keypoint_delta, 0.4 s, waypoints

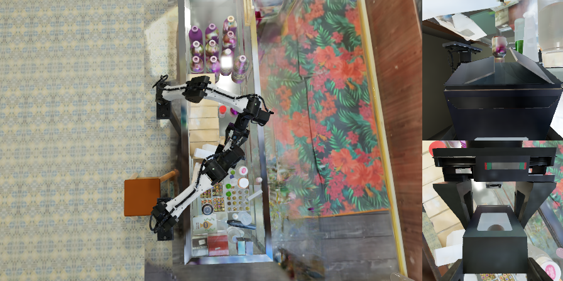R 86 1226 161, 24 84 49, 91 -2 -41, 57. L 102 1279 194, -36 45 -82, 91 -1 -41, 59. Camera 1454, 0 99 16, 100 0 0

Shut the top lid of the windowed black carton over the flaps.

R500500501507497502499496507 L500503500496506505504503501
